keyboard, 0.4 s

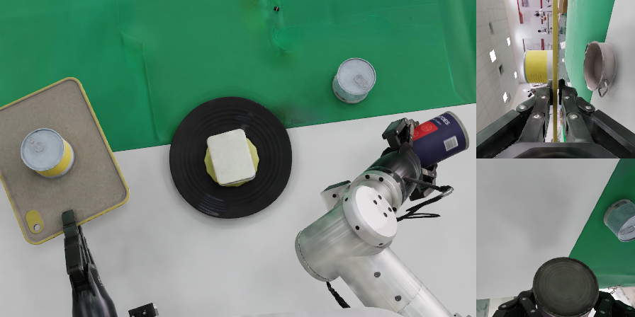R 318 1047 225, 52 72 46, -42 -26 87, 73. L -293 1081 100, -31 5 95, 2 100 -5, 7. Camera 1196, 0 98 19, 100 0 0

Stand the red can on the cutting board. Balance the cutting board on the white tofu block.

R> x16 L> a1 r2 s1 x7
